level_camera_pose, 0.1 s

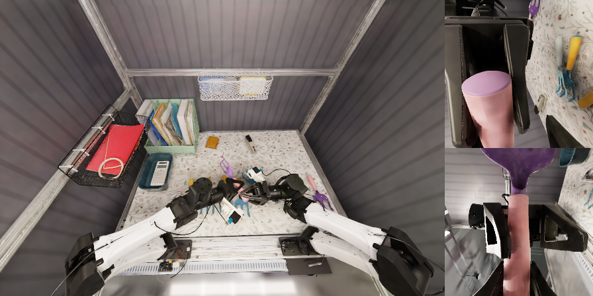R 76 545 204, -99 -4 -9, -4 100 1, 24. L 63 562 243, 87 27 41, -26 96 -8, 57. Camera 796, -1 78 63, 100 1 0
R519636301401496491496600501024 L516641311587527541474596492057

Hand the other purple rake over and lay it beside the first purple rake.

R519636301401496491496600501003 L517636312588523543478597494016
